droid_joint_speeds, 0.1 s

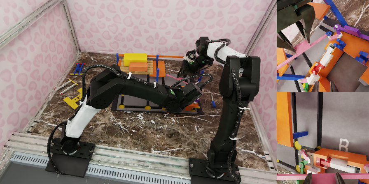R joints 9 114 98 -57 -27 7, 422 -158 132, 15 49 -86, 13 -87 -47, 31. L joints -68 124 94 -12 -47 8, 314 -158 128, 85 -18 -50, -49 -64 -59, 16. Camera -278 -32 746, 67 10 -74, 15 -99 0

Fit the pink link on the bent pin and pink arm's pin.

[0.01, 0.00, -0.04, 0.05, 0.00, 0.01, 1.00, 0.00, 0.00, 0.00, 0.00, 0.00, 0.00, 0.84]
